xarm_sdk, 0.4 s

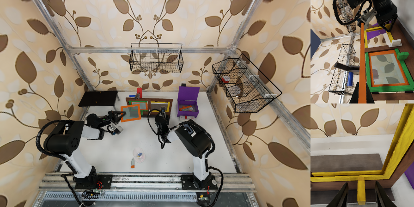R 436 -105 72, 96 -6 -28, -6 -100 0, 40. L 363 155 178, 40 -91 7, 21 2 -98, 4. Camera -55 -54 801, 63 0 -78, 0 -100 0
right.set_servo_cartesian([436.0, -105.4, 72.1, 179.8, -73.9, -3.1])
right.set_gripper_position(351)
left.set_servo_cartesian([363.3, 154.9, 177.6, -86.2, 11.3, -155.5])
left.set_gripper_position(35)

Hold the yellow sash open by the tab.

right.set_servo_cartesian([435.9, -104.8, 72.1, 179.7, -74.0, -2.8])
right.set_gripper_position(53)
left.set_servo_cartesian([366.4, 143.7, 166.3, -88.1, 7.7, -162.6])
left.set_gripper_position(0)
